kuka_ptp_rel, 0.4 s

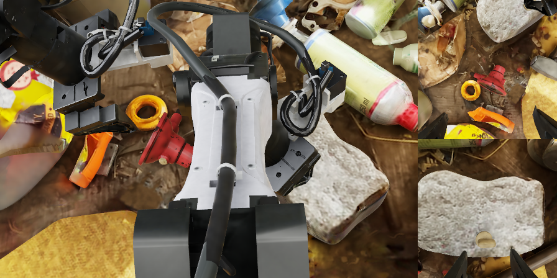R joints 25 107 76 -50 20 48, 365 -65 109, 27 -25 -93, -44 -89 11, 46. L joints 5 93 73 -55 22 66, 353 143 180, 29 -34 -89, -88 -47 -10, 92. Camera 55 -174 781, 40 28 -87, 41 -90 -10

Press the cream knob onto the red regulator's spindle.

R: PTP_REL {A1 -4.67, A2 7.21, A3 11.83, A4 -12.20, A5 -11.13, A6 -4.64}
R: GRIP(45.9)
L: PTP_REL {A1 1.65, A2 8.90, A3 -0.34, A4 2.70, A5 1.42, A6 16.95}
